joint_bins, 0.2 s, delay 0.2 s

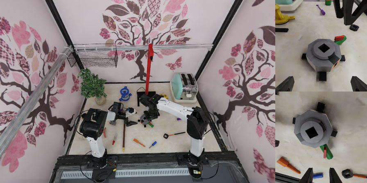R joints 46 111 92 -70 -2 29, 255 -36 113, 0 5 -100, 28 -96 -5, 25. L joints -15 105 44 4 62 53, 294 76 62, 2 -91 -41, -100 -3 0, 87. Camera -127 63 894, 65 -1 -76, -3 -100 -1

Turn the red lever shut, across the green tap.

128 129 129 127 129 128 70 128 128 128 127 128 128 255
